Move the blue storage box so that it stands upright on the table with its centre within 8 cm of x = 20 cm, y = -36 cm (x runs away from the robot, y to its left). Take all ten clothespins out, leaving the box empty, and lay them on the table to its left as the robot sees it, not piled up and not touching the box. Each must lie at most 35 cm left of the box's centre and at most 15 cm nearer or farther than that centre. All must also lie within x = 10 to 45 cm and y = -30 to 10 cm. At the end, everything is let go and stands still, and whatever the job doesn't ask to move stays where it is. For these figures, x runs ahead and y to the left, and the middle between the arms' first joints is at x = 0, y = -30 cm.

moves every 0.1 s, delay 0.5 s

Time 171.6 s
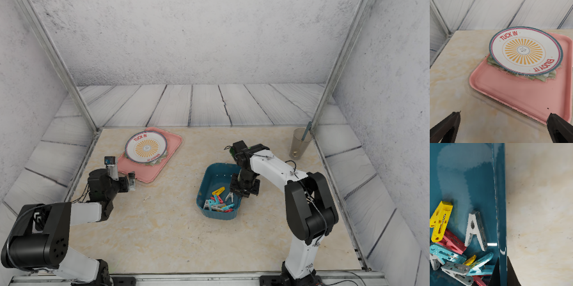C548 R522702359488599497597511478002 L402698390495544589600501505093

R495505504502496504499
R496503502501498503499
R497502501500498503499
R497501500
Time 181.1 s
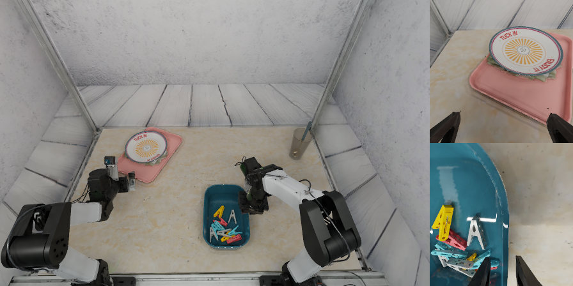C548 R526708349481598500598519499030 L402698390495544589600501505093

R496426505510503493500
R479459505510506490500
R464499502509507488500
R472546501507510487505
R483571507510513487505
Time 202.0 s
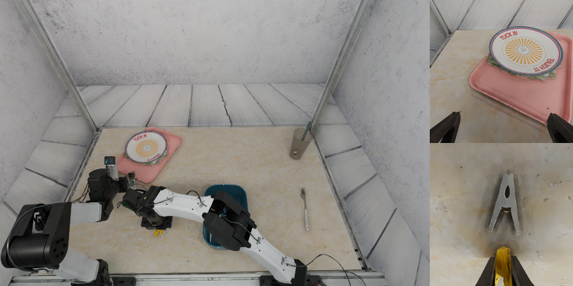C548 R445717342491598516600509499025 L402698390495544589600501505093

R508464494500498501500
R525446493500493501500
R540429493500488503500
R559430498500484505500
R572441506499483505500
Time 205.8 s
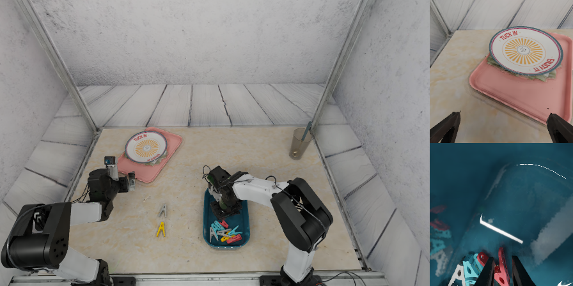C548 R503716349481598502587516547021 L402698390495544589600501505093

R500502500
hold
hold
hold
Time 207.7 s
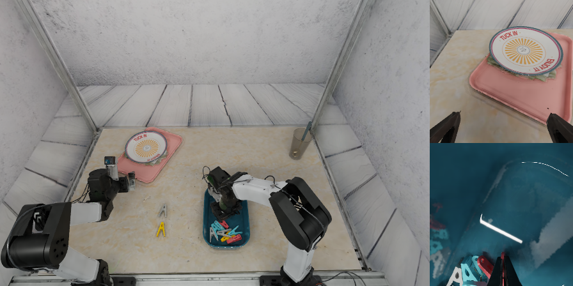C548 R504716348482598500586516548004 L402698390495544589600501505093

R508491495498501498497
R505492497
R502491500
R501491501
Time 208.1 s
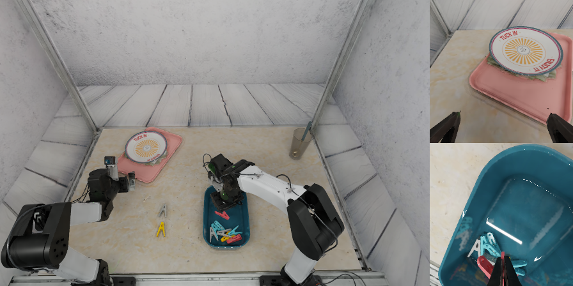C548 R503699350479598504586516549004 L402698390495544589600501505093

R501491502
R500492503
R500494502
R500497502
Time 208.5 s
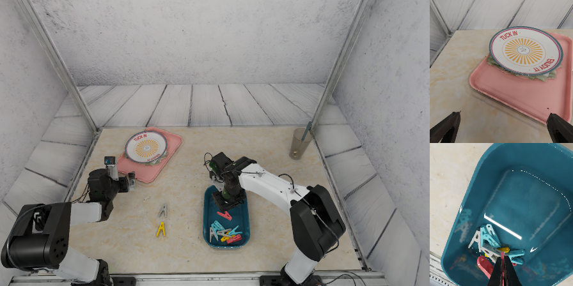C548 R505698348482598501586516549004 L402698390495544589600501505093

hold
hold
hold
R483501494500493499497
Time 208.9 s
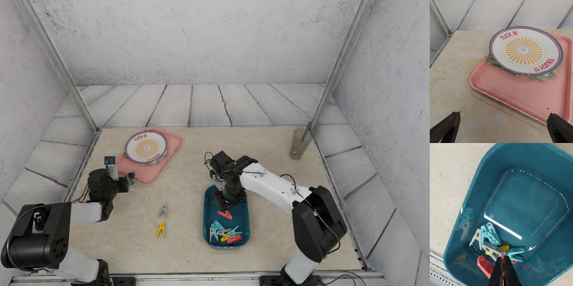C548 R505696348481598502586516548004 L402698390495544589600501505093

R466501488500485499497
R444504481500475498497
R432511474499469497497
R428516471499466495497
R430517470500465495497
R430519471500464496497
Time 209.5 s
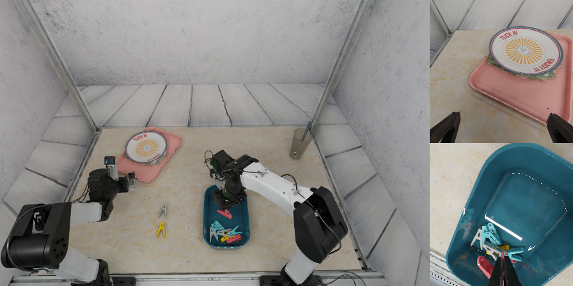C548 R504694348480598503585516550004 L402698390495544589600501505093

R432521471501464496497
R434528471501464495497
R436533470500463495497
R446547472500463494497
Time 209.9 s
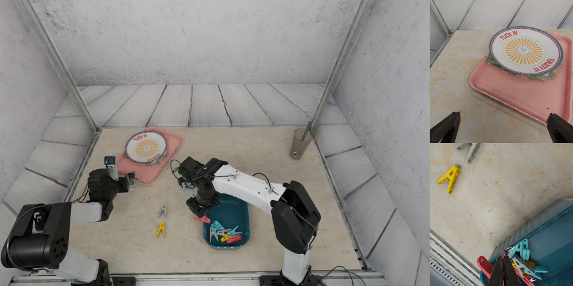C548 R481694342480598498565515574004 L402698390495544589600501505093

R457560475500463494497
R480557481499474493497
R494548487499483494497
R501529491499491496497
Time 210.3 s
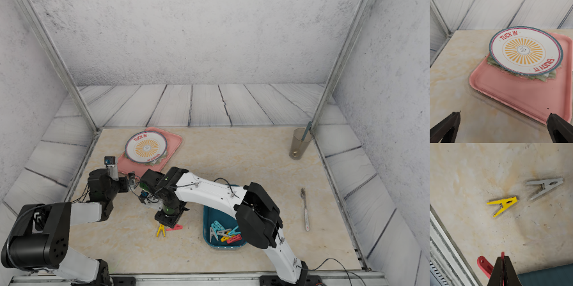C548 R456698334481598494534512593004 L402698390495544589600501505093

R500518494499495498497
R502517494499496498497
R503517494498497497497
R503517494498497497497
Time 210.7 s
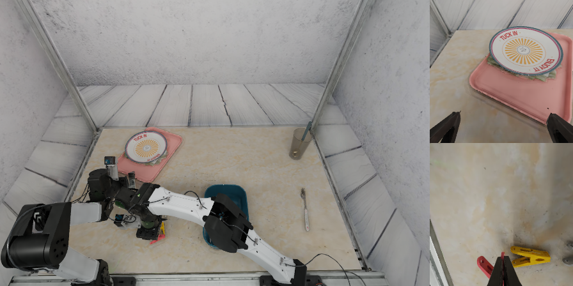C548 R442712329487599490505510599004 L402698390495544589600501505093

R503515494498498497497
R503515494498498497497
R503514495498499497497
R502511496
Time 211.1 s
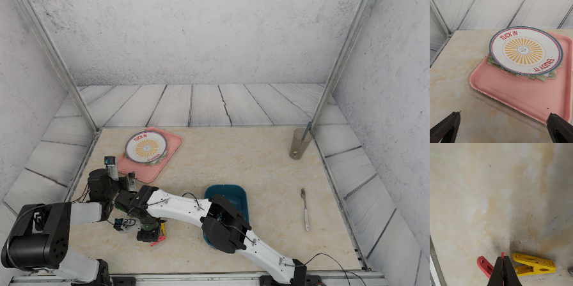C548 R441713328487599490501510600004 L402698390495544589600501505093

R500505497
R499500497
R499498498
R499498498
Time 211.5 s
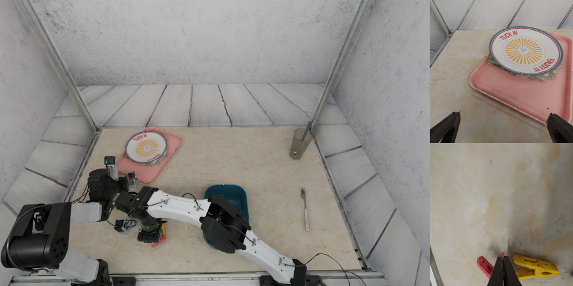C548 R442715328489599490500510599004 L402698390495544589600501505093

R499498499
R499498500
R500498500
R500498501
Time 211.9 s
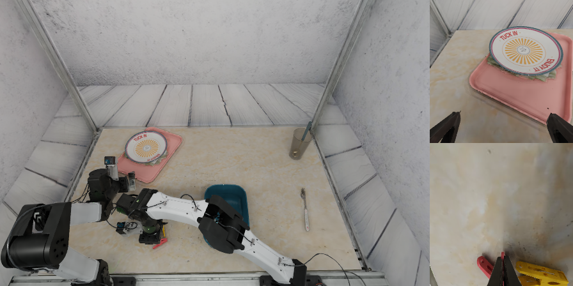C548 R442718327491599489499511599004 L402698390495544589600501505093

R500498501
R500498500
R500498501
R500498501501500500514
R500498500501500500513
R500498501501500500510
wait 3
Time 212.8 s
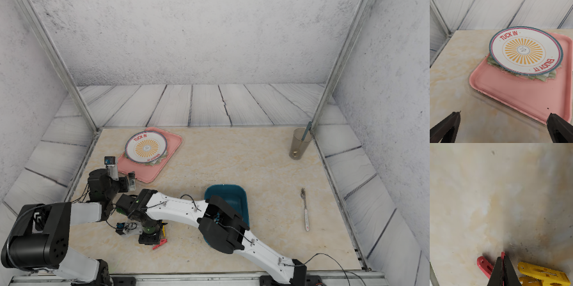C548 R442718327491599488499512599004 L402698390495544589600501505093

R504480502
R509462504
R527445507502503501500
R545434509504505502500
R567438512505507502500
R576450517505509502500
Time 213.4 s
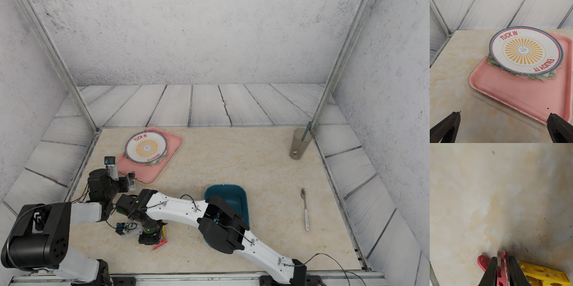C548 R442718327491599488499512599015 L402698390495544589600501505093

R580471518505509501510
R578486518506508501510
R577497517506507501516
R575500517507506502511
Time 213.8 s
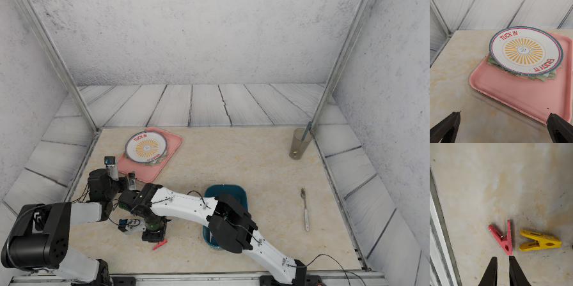C548 R448708326492599488500512599015 L402698390495544589600501505093

R570511518507506503508
R567522518508505502500
R543531514507503502500
R521534512506501502500
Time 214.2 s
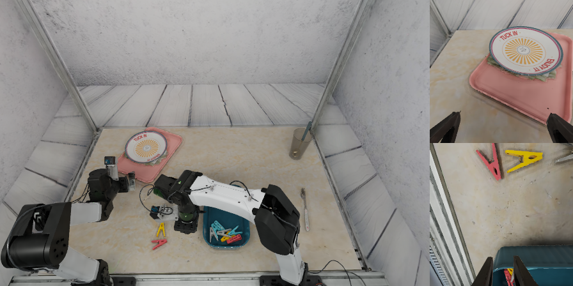C548 R478695329492599492511509599027 L402698390495544589600501505093

R501522512506499503500
R496511511505499503500
R496503510504500503500
R499503506
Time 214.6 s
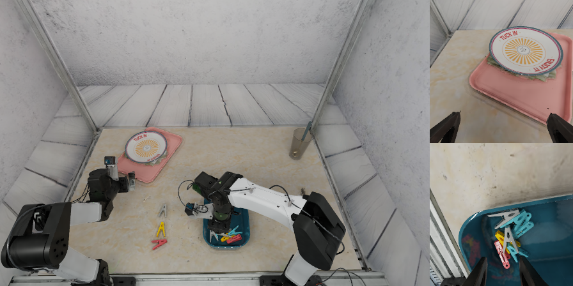C548 R503700331491600495520506598038 L402698390495544589600501505093

R501503504
R503503503
R503503502
R503502502
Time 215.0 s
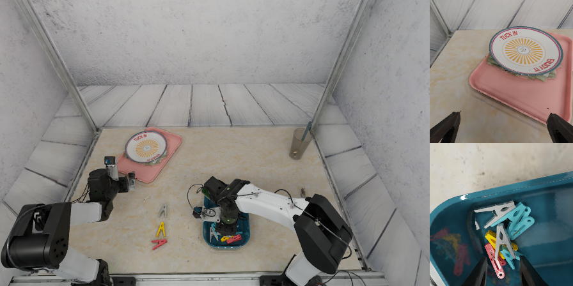C548 R506706333490599499520503598038 L402698390495544589600501505093

R502501501
hold
hold
hold
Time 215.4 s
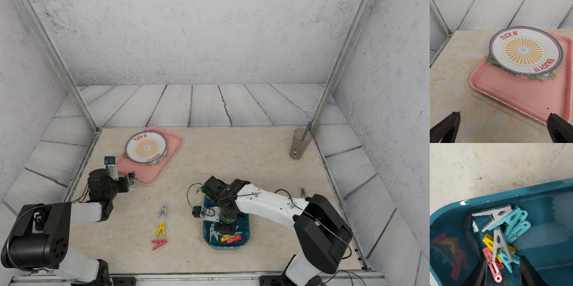C548 R505706334488599500520502598038 L402698390495544589600501505093

R502507498
R503515495
R502518496
R499516499
R494512503
R494511503
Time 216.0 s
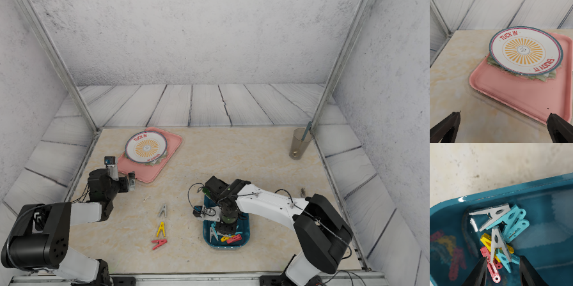C548 R506707334489599501520502598038 L402698390495544589600501505093

R495507502
R497504501
R497502500
R498502499
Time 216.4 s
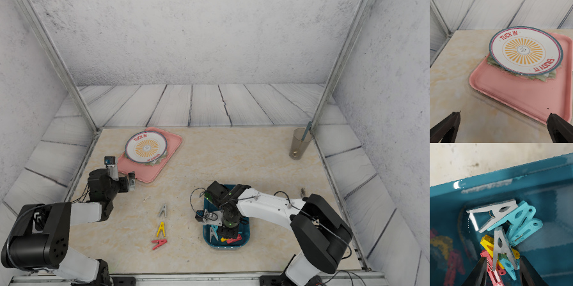C548 R508712332490599500520502598038 L402698390495544589600501505093

R499502499
R499502498
R499502498
R500501499
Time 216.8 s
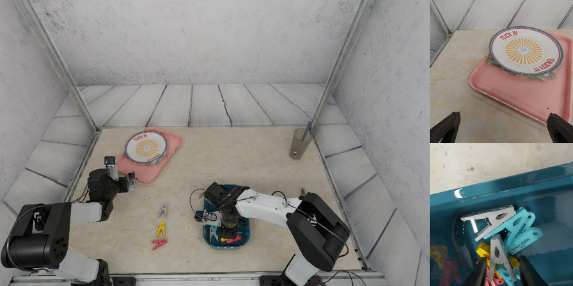C548 R507714333489599501520501598038 L402698390495544589600501505093

hold
hold
hold
R500500500500500499462
R500500499500500499462
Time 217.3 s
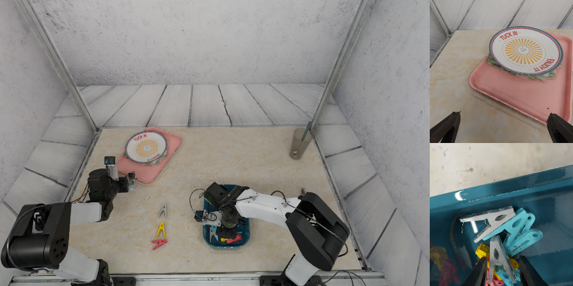C548 R507714333489599501520501598038 L402698390495544589600501505093

R500500499500500500480
R500499499500500500485
R500500499500500500485
R500500499500500500485
R501491499
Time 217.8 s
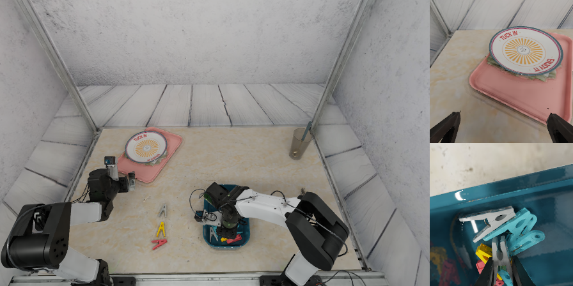C548 R507714333489599501520501598019 L402698390495544589600501505093

R502482499
R502465499
R502449501
R501444502
R504448500
R507468497
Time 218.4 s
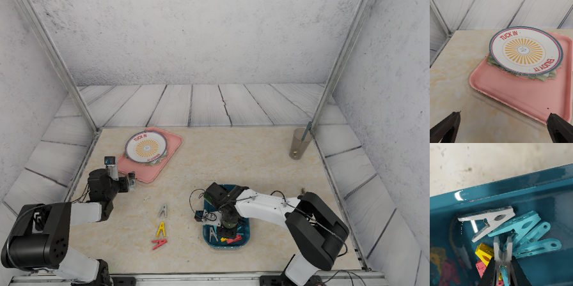C548 R507714333489599501521502598016 L402698390495544589600501505093

R508482496
R506491497
R503491500
R500491502
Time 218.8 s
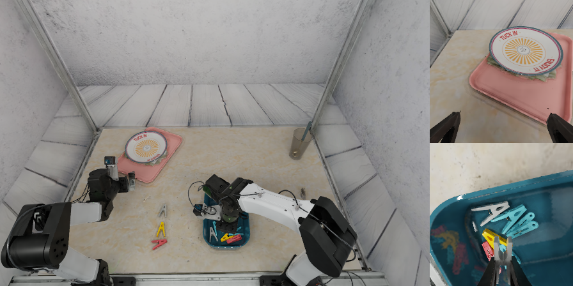C548 R506702334488599502521500598016 L402698390495544589600501505093

R499491503
R499491504502499502490
R499492503
R499496502
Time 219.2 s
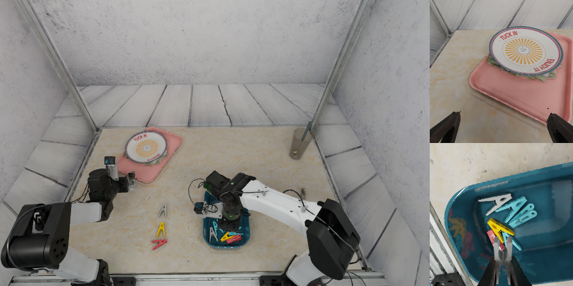C548 R508698332490600500521502598016 L402698390495544589600501505093

hold
hold
hold
R484501511
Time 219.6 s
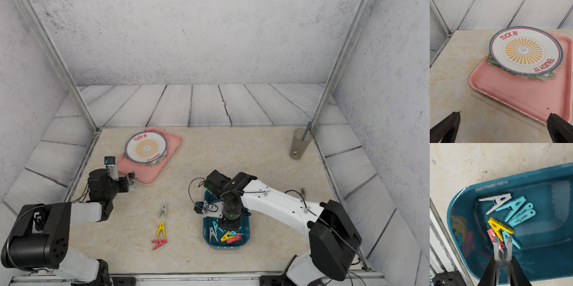C548 R508696333489599501520502598016 L402698390495544589600501505093

R468501522501500501490
R448505536
R437510541501501501490
R430515543
R429516542502501501490
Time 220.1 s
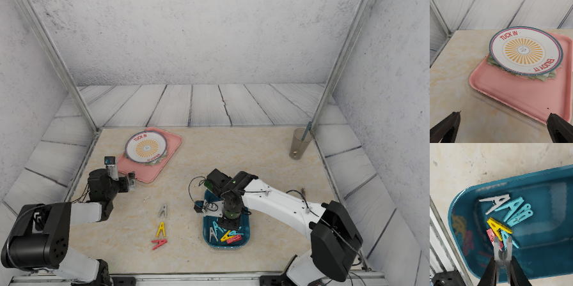C548 R508695333489599501520501598016 L402698390495544589600501505093

R432522541
R435527538501501500490
R445544531
R454559524499501499490
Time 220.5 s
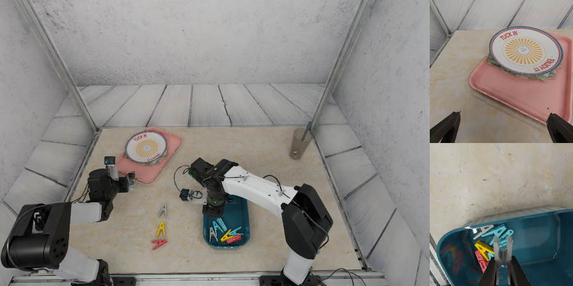C548 R492695345488599502519500598016 L402698390495544589600501505093

R474556511498501497490
R485546503
R491525499
R492513499
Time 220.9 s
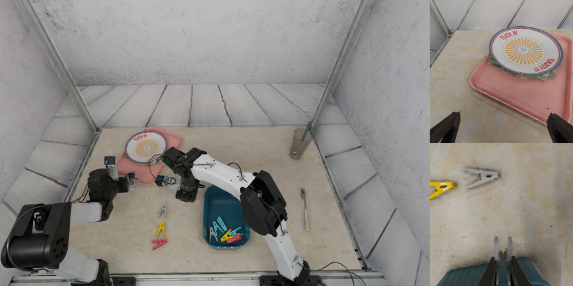C548 R469700361484598506519497598016 L402698390495544589600501505093

R495512497
R496513495
R498513495
R500512496
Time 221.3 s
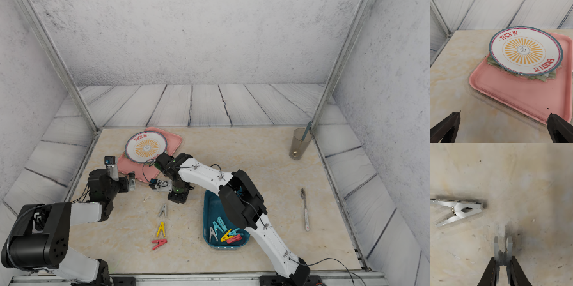C548 R462714366486599504519499598016 L402698390495544589600501505093

R502510498
R502506499
hold
hold
